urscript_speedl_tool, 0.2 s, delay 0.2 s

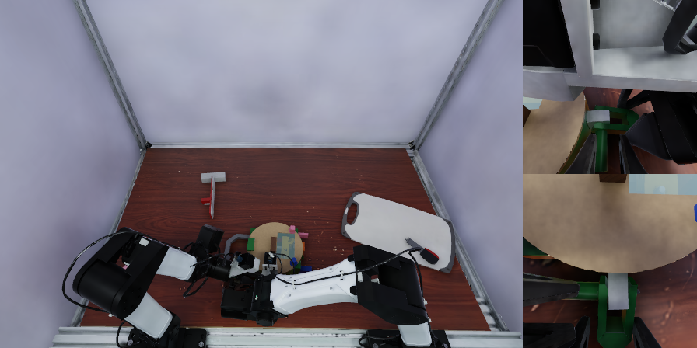R 10 831 280, 7 87 49, 100 -3 -9, 36. L -22 810 309, 90 41 -13, -15 0 -99, 23. Camera 862, -1 75 66, 100 2 0

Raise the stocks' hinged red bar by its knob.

speedl(in_tool([0.000, -0.005, -0.006, 0.01, 0.01, 0.00]), a=5) # right
rq_move(164) # right
speedl(in_tool([0.007, 0.001, -0.101, 0.03, 0.00, 0.00]), a=5) # left
rq_move(197) # left
